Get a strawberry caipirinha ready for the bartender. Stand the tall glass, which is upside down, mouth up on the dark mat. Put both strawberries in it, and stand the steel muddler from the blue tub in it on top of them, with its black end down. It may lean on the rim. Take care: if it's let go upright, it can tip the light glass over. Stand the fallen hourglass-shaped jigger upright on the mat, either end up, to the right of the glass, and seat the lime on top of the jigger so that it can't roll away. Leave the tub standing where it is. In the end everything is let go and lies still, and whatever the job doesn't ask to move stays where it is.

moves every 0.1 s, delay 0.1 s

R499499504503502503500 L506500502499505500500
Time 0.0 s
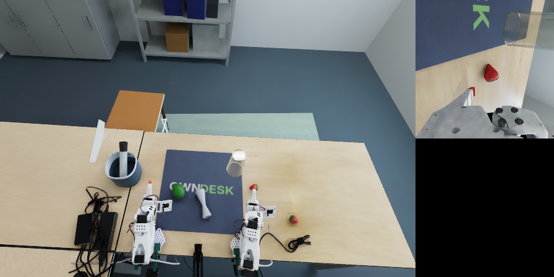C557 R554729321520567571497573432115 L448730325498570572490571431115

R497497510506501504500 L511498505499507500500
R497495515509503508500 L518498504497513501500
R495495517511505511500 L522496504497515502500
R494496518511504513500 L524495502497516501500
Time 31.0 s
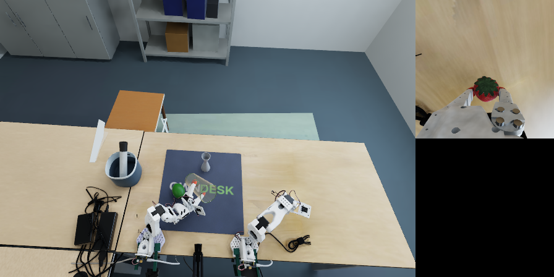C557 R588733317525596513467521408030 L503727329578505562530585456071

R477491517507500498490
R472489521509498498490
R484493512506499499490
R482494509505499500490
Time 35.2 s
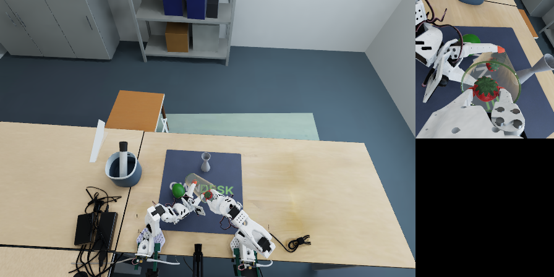C557 R506716321449566555463540416030 L503727329578504562530585456071

R495509507
R495508507
R498506504499501500514
R500503501499501500511
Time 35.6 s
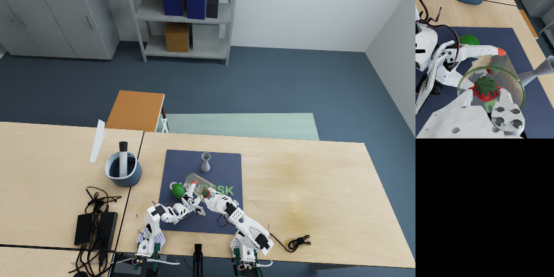C557 R504719323449567554463539416031 L503727329578504562530585457071

R500501500500500500509
R499500499
R503495494
R508489490
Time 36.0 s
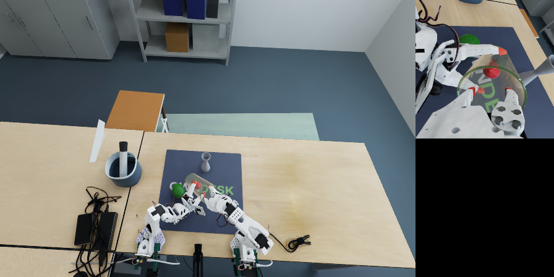C557 R504719323449567554463539416040 L503727329578504562530585457071

R514482484500500501500
R517478480
R514475476502497503500 L499498506498498497490
R510477472502494505500 L497496511495496495490
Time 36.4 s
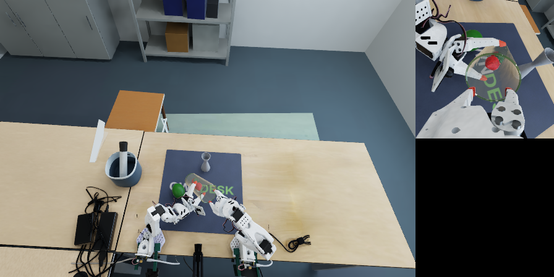C557 R511711314448568552465538415040 L503726330577504563532584456071

R506483478501494504500 L497496510495496496490
R496489480501490506519 L495494514493495493490
R488493476500485508519 L493491521490492489490
R487504474498484508539 L490490525490490488490
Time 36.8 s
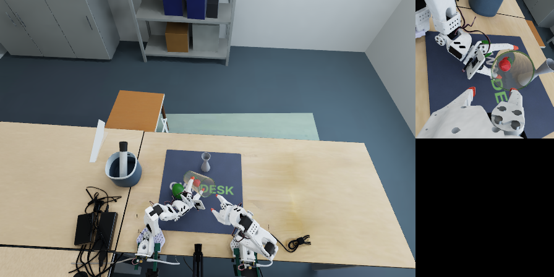C557 R509707304435563542476536410061 L500724337571504570546574450071

R487514475497484508529 L490490524490491487490
R489524481497488507526 L488491524490491487490
R490529485497491507512 L488492523490491487490
R494519491498495504506 L493494514495495492490
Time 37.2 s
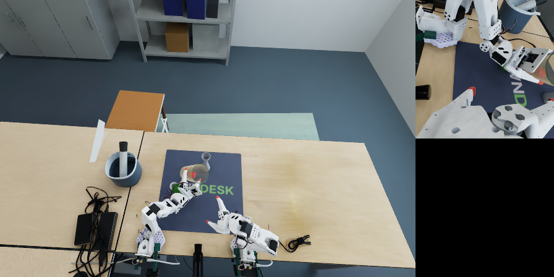C557 R504716297424558529487530406091 L495722346562503578563558448071

R495511498499499503500 L492494514495495492490
R492510502500501504500 L488494519492492487490
R495508501 L483492523492490485490
R499502500 L484493522492491486490
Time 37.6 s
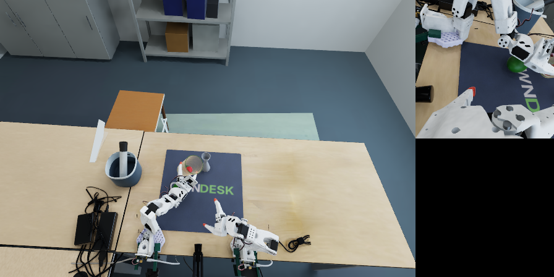C557 R502721297423557528487529405091 L490719353554501584576541450071

L482494522492491486490
L482494522492491485490
L480495521493491485490
L480494520494491485490
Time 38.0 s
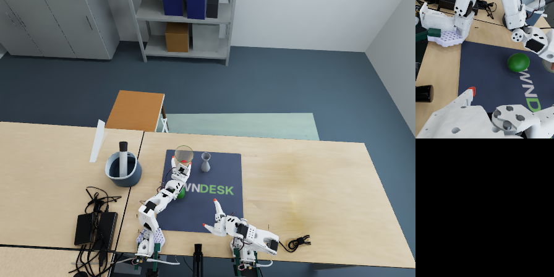C557 R502721297423557528487529405091 L482716362542500591589518459071

L482500517494492487490
L486506514496494490490
L492514508497497495490
L498517503
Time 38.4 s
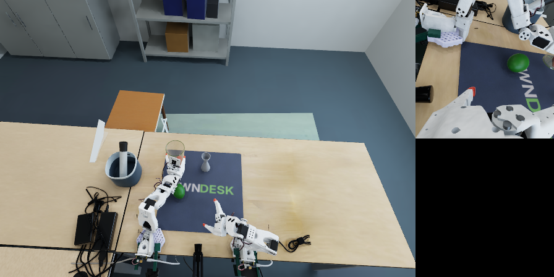C557 R502721297422556529486529405091 L476718367534501594594503466071

L501515500
L501511500
L503504500500501499530
L506503499500502499530
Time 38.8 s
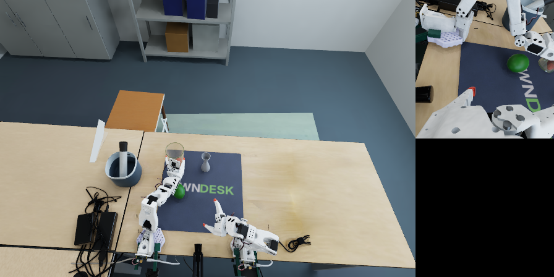C557 R502720297422556529486529405091 L476721368534499594594503466081

L505502499500502499527
L502506498497501500509
L500507490497501501500
L499509481496502501500
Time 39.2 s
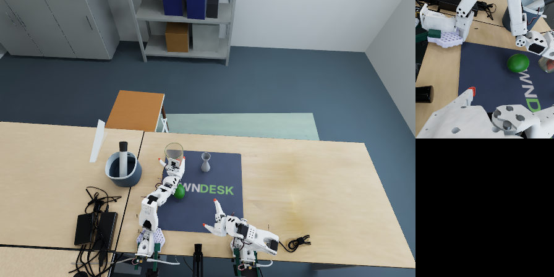C557 R502720297422556528486529405091 L476719367534496594594502466099

L495510471496502501500
L492510466496502501500
L494510476495501501500
L486507488492496504500
